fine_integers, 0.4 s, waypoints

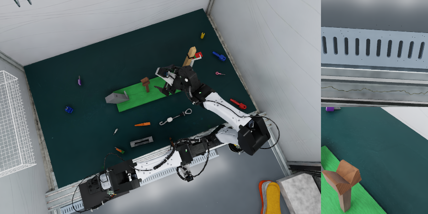R 357 -115 195, 68 57 -47, 70 -69 18, 91. L -22 -75 51, -8 0 -100, -6 100 1, 8. Camera 9 12 1093, 23 -8 -97, -34 -94 0
35683,-11479,19512,-22423,-10867,-14540,9120,-2154,-7500,5067,876,-30554,-93,782

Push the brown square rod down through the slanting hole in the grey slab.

35684,-11477,19523,-22420,-10865,-14543,9120,11880,-4633,11514,7594,-28475,1626,0
